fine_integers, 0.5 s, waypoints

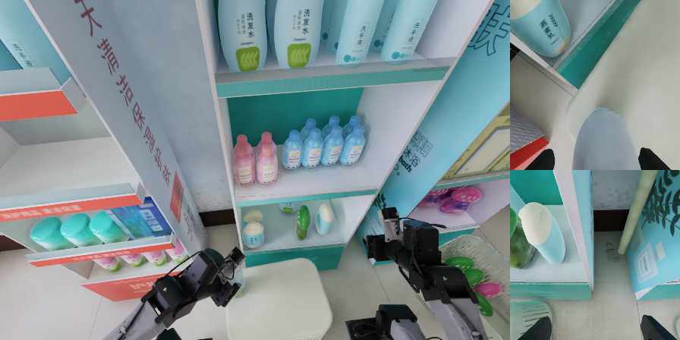R 220 -327 203, 74 -1 -67, -1 -100 0, 73. L 164 137 153, 37 -45 -81, -79 -61 -2, 67. Camera -76 63 884, 68 -4 -73, -10 -99 -3
22038,-32722,20256,28689,-99,12668,7331,16374,13695,15326,24816,-12299,8121,6722

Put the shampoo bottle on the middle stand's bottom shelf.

22031,-32719,20245,28699,-100,12652,7444,16746,12548,14190,21178,-10572,12590,6778
